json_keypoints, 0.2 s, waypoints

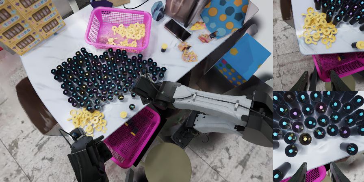R 266 -202 87, 39 -23 -89, -44 -90 4, 42. L 252 124 171, 46 -8 -88, -19 -98 -1, 40. Camera 156 -1 762, 21 -23 -95, -73 -69 1
{"right": {"points": [219.5, -174.2, 194.5, 279.4, -173.7, 86.0, 252.1, -229.8, 88.6]}, "left": {"points": [196.8, 134.0, 276.7, 246.4, 95.0, 170.2, 257.9, 153.9, 171.0]}}

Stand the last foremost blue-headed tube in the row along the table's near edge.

{"right": {"points": [244.8, -139.4, 200.0, 308.6, -152.3, 94.3, 269.3, -201.4, 95.4]}, "left": {"points": [193.1, 198.1, 307.9, 244.0, 152.0, 205.1, 260.8, 209.2, 205.0]}}
